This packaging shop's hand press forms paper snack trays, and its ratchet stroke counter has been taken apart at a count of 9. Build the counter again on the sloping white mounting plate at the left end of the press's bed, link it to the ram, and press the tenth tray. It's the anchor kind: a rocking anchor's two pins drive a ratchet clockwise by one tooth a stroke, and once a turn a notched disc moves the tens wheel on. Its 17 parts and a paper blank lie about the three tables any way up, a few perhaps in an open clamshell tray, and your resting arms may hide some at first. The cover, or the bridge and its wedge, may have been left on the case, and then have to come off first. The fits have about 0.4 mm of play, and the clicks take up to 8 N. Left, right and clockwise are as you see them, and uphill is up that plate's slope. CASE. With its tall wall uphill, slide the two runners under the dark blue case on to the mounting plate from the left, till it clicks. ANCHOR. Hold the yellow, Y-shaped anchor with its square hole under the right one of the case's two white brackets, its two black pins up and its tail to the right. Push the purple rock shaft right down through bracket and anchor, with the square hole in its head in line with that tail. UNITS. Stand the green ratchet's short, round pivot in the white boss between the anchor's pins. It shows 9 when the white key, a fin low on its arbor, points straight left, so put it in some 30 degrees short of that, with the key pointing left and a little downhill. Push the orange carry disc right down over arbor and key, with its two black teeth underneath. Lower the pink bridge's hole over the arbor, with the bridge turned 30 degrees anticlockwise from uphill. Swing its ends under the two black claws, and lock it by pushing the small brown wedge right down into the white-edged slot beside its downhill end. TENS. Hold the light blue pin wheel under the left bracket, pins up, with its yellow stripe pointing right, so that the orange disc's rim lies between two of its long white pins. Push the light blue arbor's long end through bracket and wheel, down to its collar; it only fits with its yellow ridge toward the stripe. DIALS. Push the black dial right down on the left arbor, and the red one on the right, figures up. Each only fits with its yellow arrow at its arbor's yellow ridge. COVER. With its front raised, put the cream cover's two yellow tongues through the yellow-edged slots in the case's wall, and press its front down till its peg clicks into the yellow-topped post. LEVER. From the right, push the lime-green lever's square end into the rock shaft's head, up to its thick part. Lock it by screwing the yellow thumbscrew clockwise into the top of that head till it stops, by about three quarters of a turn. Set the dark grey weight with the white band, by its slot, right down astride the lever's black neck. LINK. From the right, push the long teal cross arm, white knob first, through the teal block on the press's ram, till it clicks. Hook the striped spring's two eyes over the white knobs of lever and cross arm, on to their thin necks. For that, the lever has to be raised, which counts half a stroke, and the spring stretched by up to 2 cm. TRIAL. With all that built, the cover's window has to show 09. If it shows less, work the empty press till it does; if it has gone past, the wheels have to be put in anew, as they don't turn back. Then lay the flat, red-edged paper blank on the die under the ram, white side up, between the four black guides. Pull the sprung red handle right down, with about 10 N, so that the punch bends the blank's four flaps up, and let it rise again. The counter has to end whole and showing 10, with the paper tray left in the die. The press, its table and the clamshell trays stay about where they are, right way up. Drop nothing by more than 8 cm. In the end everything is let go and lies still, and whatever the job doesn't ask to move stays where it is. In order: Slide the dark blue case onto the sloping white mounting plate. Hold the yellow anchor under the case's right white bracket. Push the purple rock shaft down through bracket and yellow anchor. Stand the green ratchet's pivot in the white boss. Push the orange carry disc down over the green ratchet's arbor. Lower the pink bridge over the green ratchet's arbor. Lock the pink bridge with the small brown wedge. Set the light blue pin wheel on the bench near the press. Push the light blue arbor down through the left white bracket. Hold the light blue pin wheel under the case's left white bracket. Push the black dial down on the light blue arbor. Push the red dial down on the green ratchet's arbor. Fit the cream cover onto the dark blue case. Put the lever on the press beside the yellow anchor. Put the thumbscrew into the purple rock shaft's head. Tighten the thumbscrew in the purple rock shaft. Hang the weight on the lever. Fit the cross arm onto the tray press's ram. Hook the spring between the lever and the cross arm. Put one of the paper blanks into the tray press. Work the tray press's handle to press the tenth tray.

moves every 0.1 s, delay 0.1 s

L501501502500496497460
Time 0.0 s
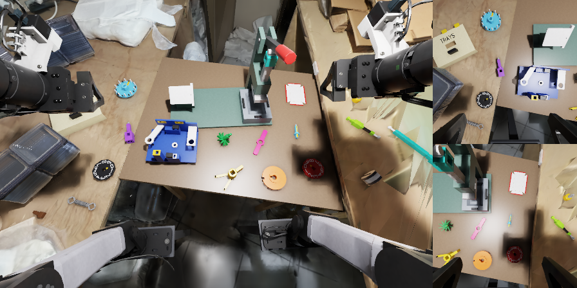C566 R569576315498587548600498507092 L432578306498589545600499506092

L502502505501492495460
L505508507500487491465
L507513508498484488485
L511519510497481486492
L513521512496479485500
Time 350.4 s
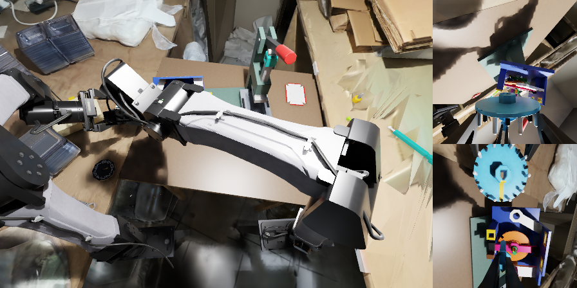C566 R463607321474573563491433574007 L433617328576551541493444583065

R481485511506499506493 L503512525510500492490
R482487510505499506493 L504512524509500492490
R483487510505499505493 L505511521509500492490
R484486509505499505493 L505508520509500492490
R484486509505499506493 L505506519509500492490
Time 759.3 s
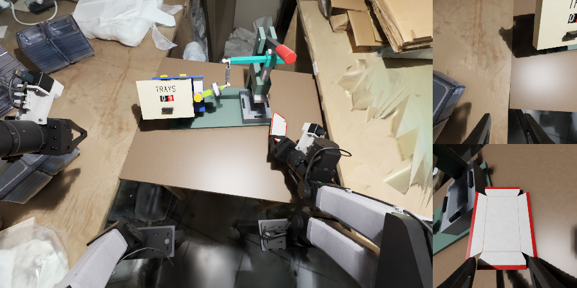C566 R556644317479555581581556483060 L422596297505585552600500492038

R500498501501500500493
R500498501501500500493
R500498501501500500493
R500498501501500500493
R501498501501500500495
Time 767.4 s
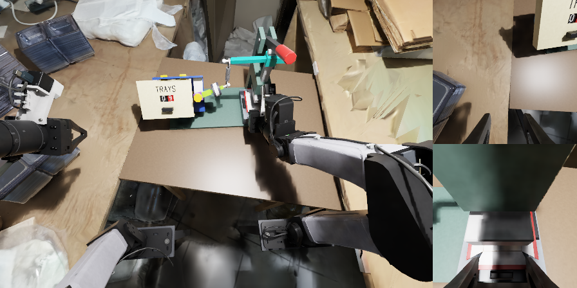C566 R540637341494562579600500507052 L422596297505585552600500492038

R501505499
R501505499
R500504499
R500503499
R500503499
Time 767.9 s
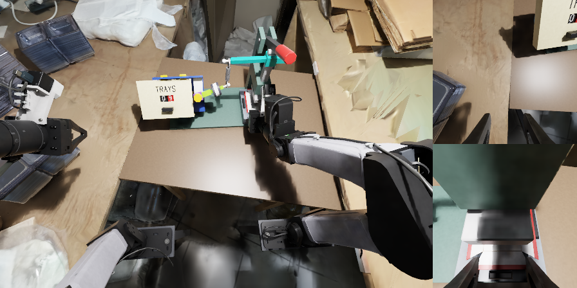C566 R540638340495562578600500507052 L422596297505585552600500492038

R500503499
R499502499499500500516
R500502499499500500516
R500502499499500500510
hold
hold
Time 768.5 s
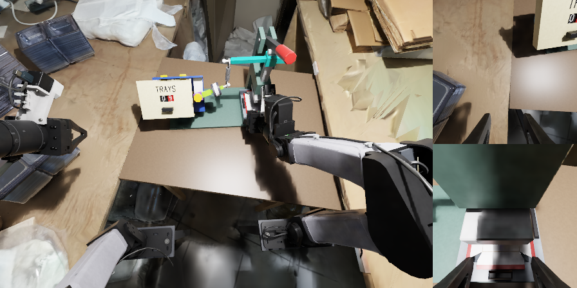C566 R540638340495562578600500507067 L422596297505585552600500492038

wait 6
R501503496498500499500
R503504492496501499500
R505504484495501499500
R507503477493502498500
R508499463492503497500
R509496453491504497500
R507490447492504496500
R506488447492504496500
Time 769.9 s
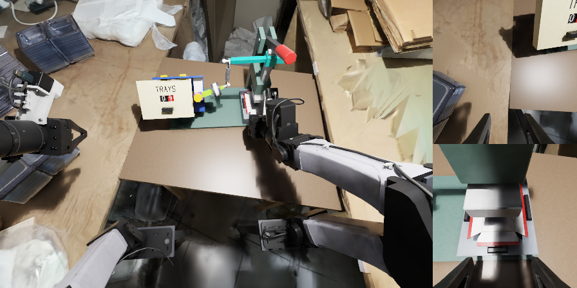C566 R541636333497567575600499505067 L422596297505585552600500492038

R507492452493504496500
R508490447493504495500
R509486441493504495500
R510480438495502495500
R513476440497502496500
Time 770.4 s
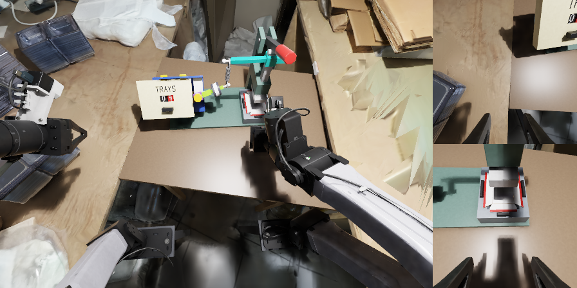C566 R540626316499569573600497505067 L422596297505585552600500492038

R513471451496501496500
R511463461495499497500
R507451476493499497500
R505444483491498497500
R503440488490498497488
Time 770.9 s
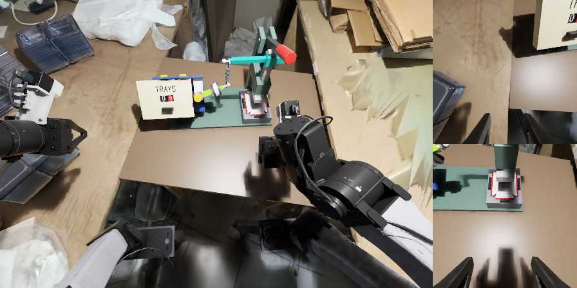C566 R540608302497570571600497507067 L422596297505585552600500492038

R502443490487498497488
R504448489486498497493
R505448488487498498500
R505454492489498499500
R504458495491498500500
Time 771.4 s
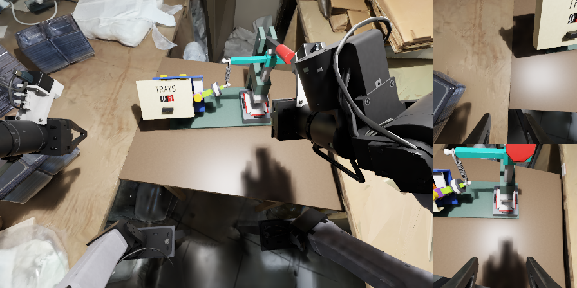C566 R538581304497576565600497508056 L422596297505585552600500492038

R502470504492497500500
R499478512493497500500
R499488518494496499500
R498492522495496499500
R499496521496496500500
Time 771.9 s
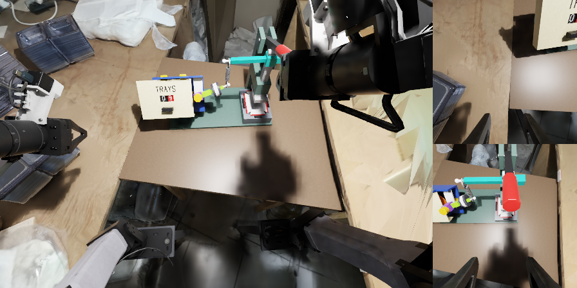C566 R538568313497580560600499506056 L422596297505585552600500492038

R500497521496496500500
R501497520497496500500
R501497520497496500500
R501497520499496501500
R500496521501496502500
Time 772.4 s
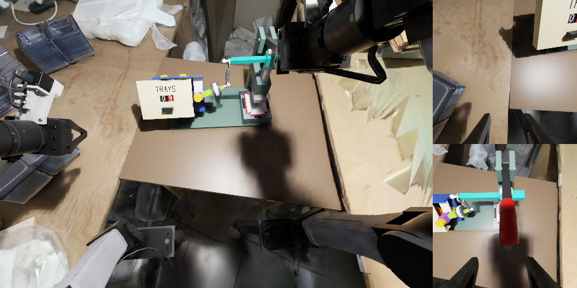C566 R538567324498582557600499506056 L422596297505585552600500492038

R500498519502497502500
R499499519503497502500
R497501518504497502500
R497501517505497502500
R496504515505497501500
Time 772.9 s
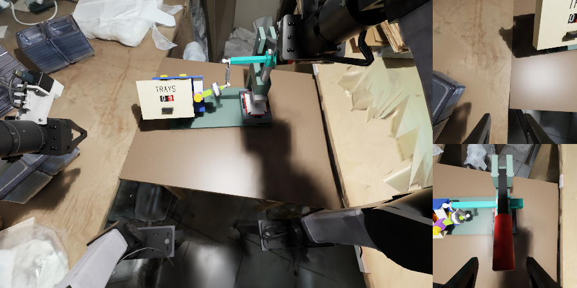C566 R539569331498583555600500505056 L422596297505585552600500492038

R497508513503497501500
R497507509502497501500
R498505509503497501500
R498506508502497501500
R498507507502497500500
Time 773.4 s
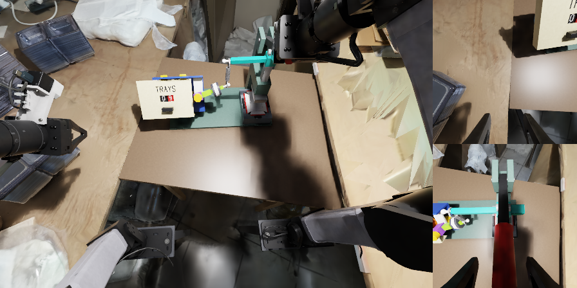C566 R539572334497583556600500505056 L422596297505585552600500492038

R498505506502497500500
R498505505502497500500
R499505503501498500500
R500505502
R500503501
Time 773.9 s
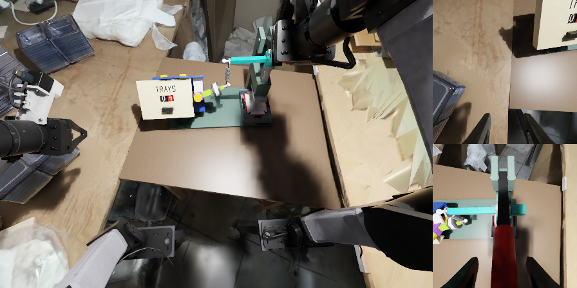C566 R539574334497583555600499505056 L422596297505585552600500492038

R500502502
hold
R500499502
R500499502
R500498501
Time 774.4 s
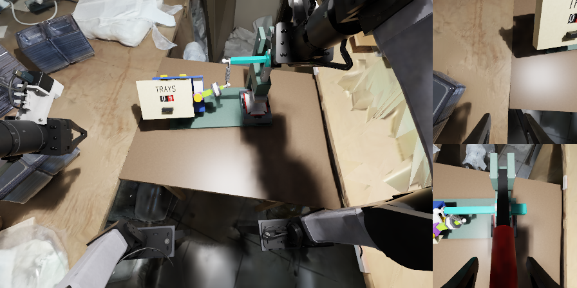C566 R539576335498584555600499505056 L422596297505585552600500492038

R499495500
R499494498
R500495497
R500496497
R500498498
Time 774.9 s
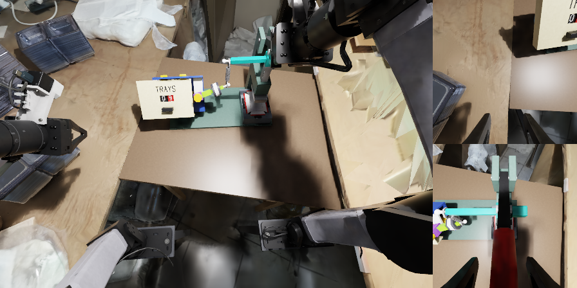C566 R539575335496583556600499507056 L422596297505585552600500492038

hold
hold
hold
R500501500499500500460
R500501500499501500460
R500501500499501500464
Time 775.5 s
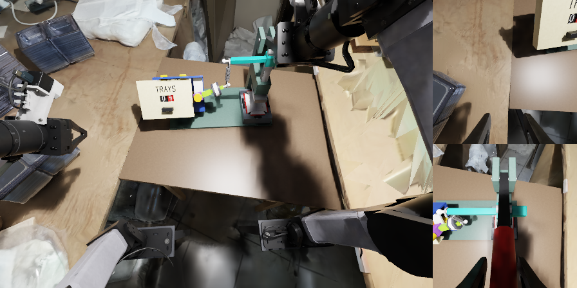C566 R539574335497582557600499507030 L422596297505585552600500492038

R499501500499500500476
R499501500499500500476
R499501500499500500476
R499500504502500500490
R499500508505500500490
R500506506508500500490
R499512505510500500490
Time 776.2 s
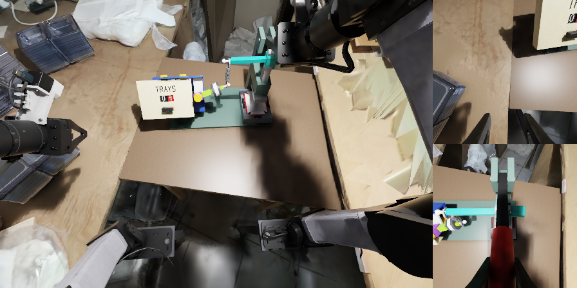C566 R540575335497582558600499507024 L422596297505585552600500492038

R499518504512500500490
R500523504512500499490
R501527503514501498490
R500530503514500498490
R500534503513500498490
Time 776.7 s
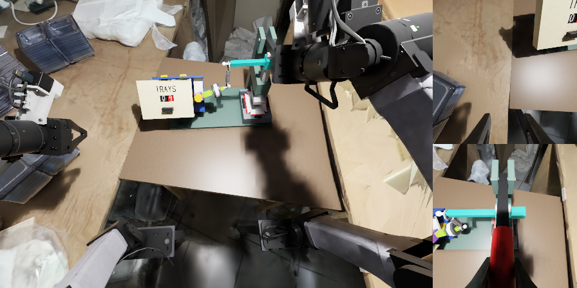C566 R540580333495571571600500507024 L422596297505585552600500492038

R502537502512501497490
R502540502510500497490
R502543501509500497490
R502545501507500496490
R501548500506500496490
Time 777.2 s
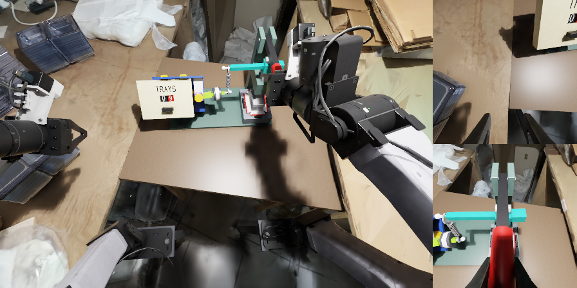C566 R540588332494554584600500507024 L422596297505585552600500492038

R502549500504500495490
R502550500503500495490
R503549499502500495490
R503550498501500495490
R503550498500500495490
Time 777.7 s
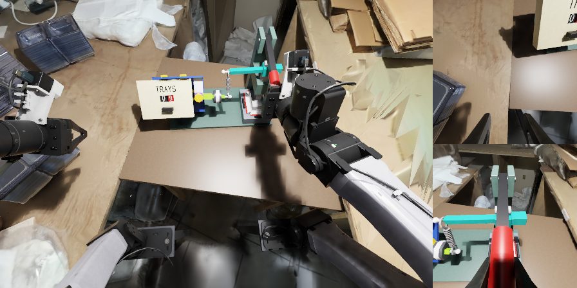C566 R540595333494537593600500507024 L422596297505585552600500492038

R503550498499500494490
R503549499499500494490
R503548499499500495490
R503547500498500495490
R503547500498500494490
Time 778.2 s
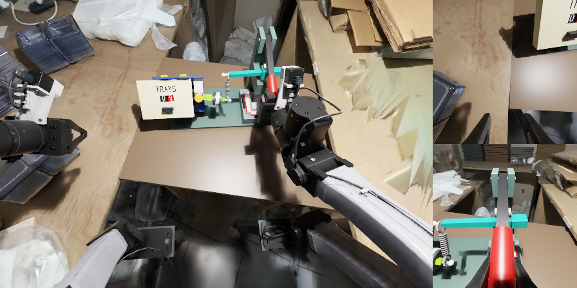C566 R540600334493523597600500507024 L422596297505585552600500492038

R503548499495500494490
R504549498492501494490
R504547496490501494490
R504548495487501493490
R504549494485500493490
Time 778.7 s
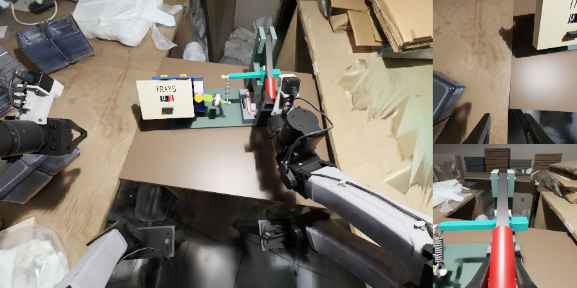C566 R540603335494514599600500507024 L422596297505585552600500492038

R504551493483500493490
R504554492482500493490
R505557491481501492490
R505556491480501492490
R505556491480501492490
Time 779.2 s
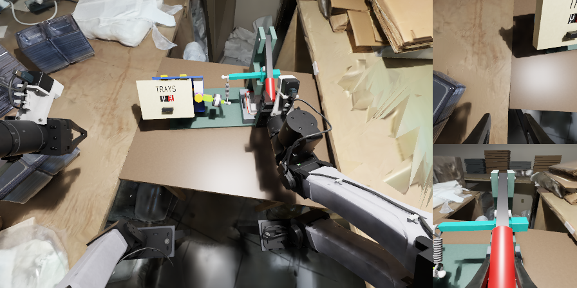C566 R540604335494512599600500507024 L422596297505585552600500492038

R505556491480500492490
R505556491480500492490
R505556491480500492490
R505556491480501492490
R505556491480501492490
R505556491480501492490
R505556491480501492490
R505549493485501493490
R504542495491501494490
R504545494490500494490
R504546493488500493490
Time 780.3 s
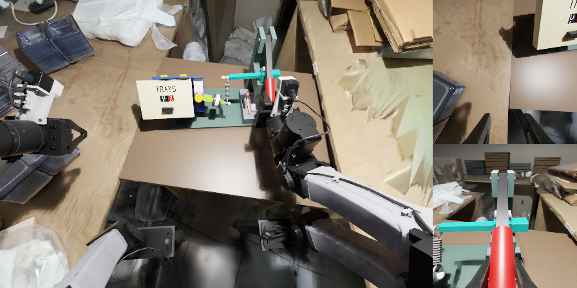C566 R540604336494510599600500506024 L422596297505585552600500492038

R504549492485500493490
R505553491483501493490
R505556490482501492490
R505557490481501492490
R505556490481500492490
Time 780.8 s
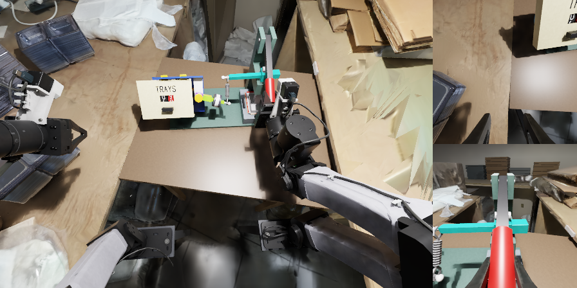C566 R540604336494507600600500507024 L422596297505585552600500492038

R505557490480500492490
R505557490480500492490
R505557490480501492490
R505557490480501492490
R505557490480501492490
R505557490480501492490
R505557490480500492490
R504556490479500493490
R504556490479500493490
R504550491480501494490
R504545493480501494490
R503542494479501494490
R503538495478501495490
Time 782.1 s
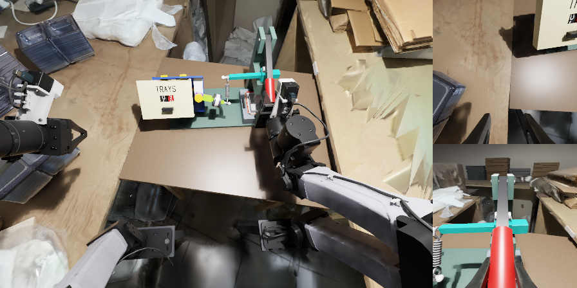C566 R540604336493507600600500507024 L422596297505585552600500492038

R503539492474501494490
R502540490471500494490
R503539487467500493490
R504539484465501493490
R504534482464501493490
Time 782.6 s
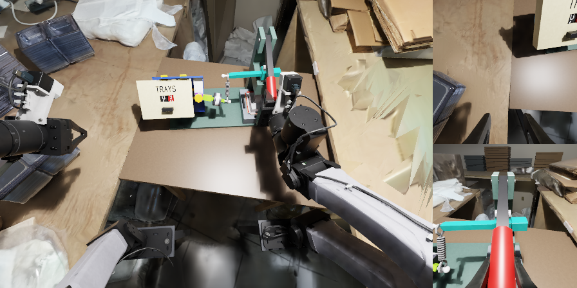C566 R540601334493517598600500507024 L422596297505585552600500492038

R504531480463500494490
R504527479463500494490
R504524478463500494490
R504521478463500494490
R504518478464500495490
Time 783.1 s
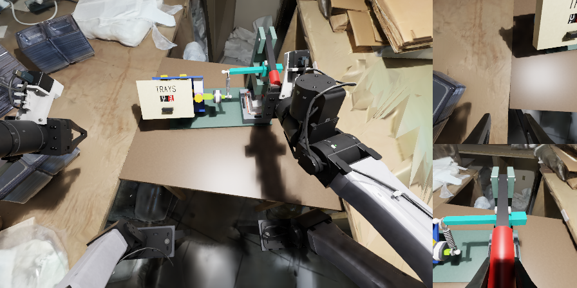C566 R540593332494540591600500507024 L422596297505585552600500492038

R504515478464499495490
R504512478465499495490
R503510479465499496490
R503507479465499496490
R503504480466499496490
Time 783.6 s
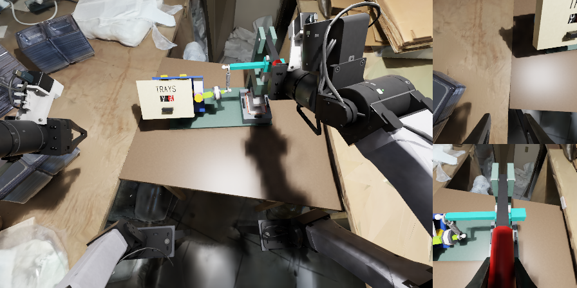C566 R540584332495562578600500507024 L422596297505585552600500492038

R503502481467499496490
R503500486472499497490
R502497490475500498490
R501496497484500498490
R500494504491500499490
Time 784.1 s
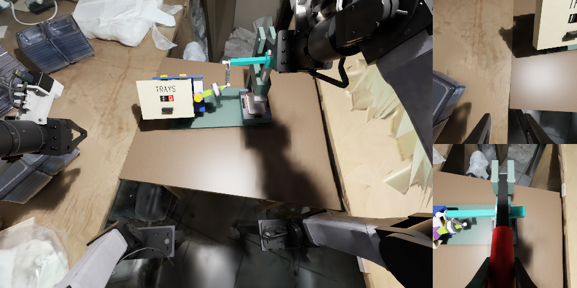C566 R540575334496579561600500507024 L422596297505585552600500492038

R500499502495500499490
hold
hold
hold
R500500502
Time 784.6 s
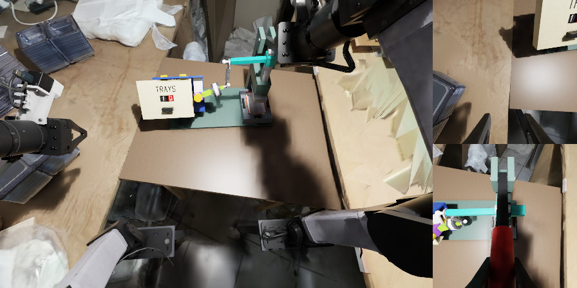C566 R540574335497582557600500506024 L422596297505585552600500492038

hold
R500500502500500500531
R500500502500500500531
R500500502501500500526
hold
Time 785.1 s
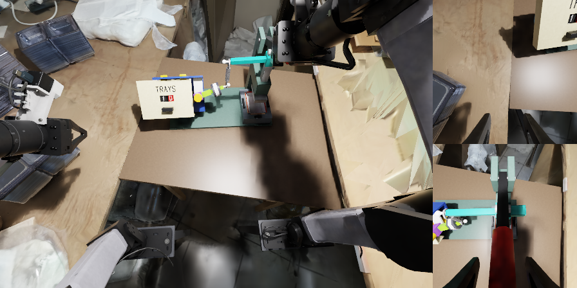C566 R539574335497583556600500506053 L422596297505585552600500492038

hold
hold
hold
hold
hold
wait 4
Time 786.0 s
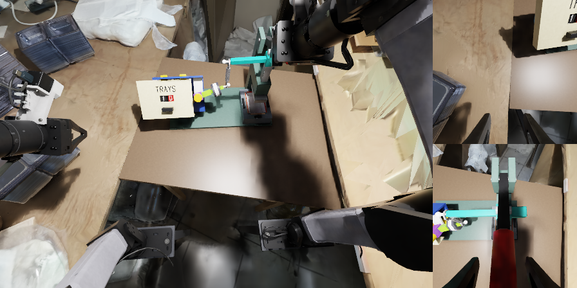C566 R539575335496583556600500507054 L422596297505585552600500492038

R500498498
R500498498
R501498498
R500498498
R500498499
R500498499
R500498499
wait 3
R502499494498501499500
R504498489496501498500
R505493483496502498500
R506486478496502498500
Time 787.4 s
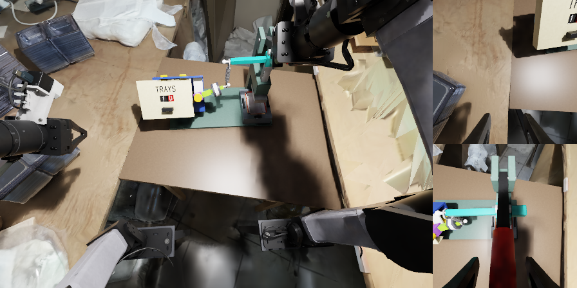C566 R539575335497583555600500507054 L422596297505585552600500492038

R506483473498502499500
R505483469
R504488465499502499500
R504492464
R504497467498501499500
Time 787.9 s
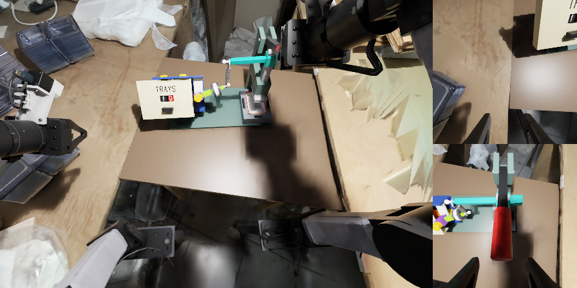C566 R540568326495582557600500508054 L422596297505585552600500492038

R506505469496499498500
R509510477496499498500
R511510484497498498500
R514510488497498498500
R516508490497498499500
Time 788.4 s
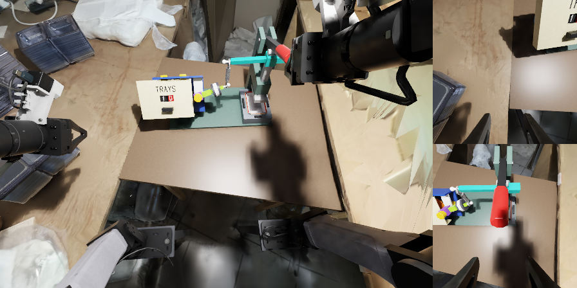C566 R543566317494581559600501509054 L422596297505585552600500492038

R516508492497498499500
R514508492497498499500
R512508493497498500500
R510508493497498500500
R506507495498498500500
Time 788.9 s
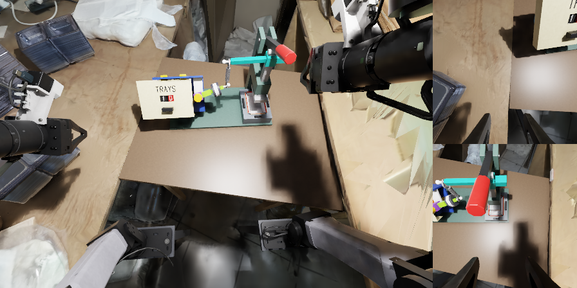C566 R550567314496581559600499507054 L422596297505585552600500492038

R504507496497498500500
R504507497497498500500
R505506498
R505507496
R504507495497499500500
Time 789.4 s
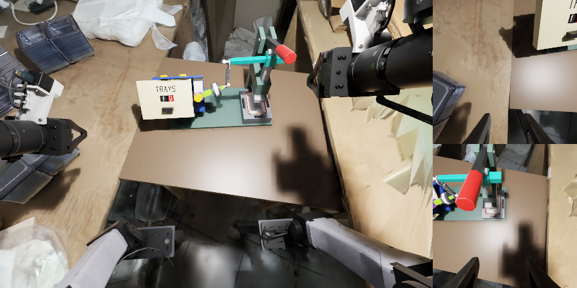C566 R553568312496581558600499508054 L422596297505585552600500492038

R504507496497500500500
R504506497497501500500
R502506498497501500500
R501507499497501500500
R501507499497500500500
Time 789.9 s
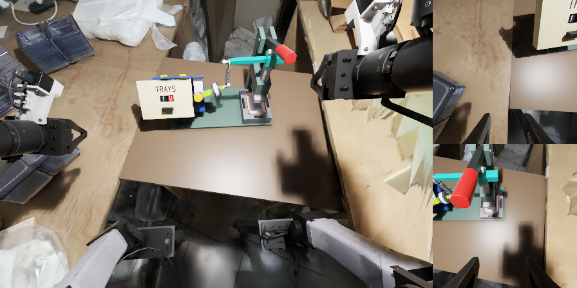C566 R555568312497581558600499507054 L422596297505585552600500492038

R501506499497500500500
R500505499
R500505499
R500505499
R500504499
R500503499
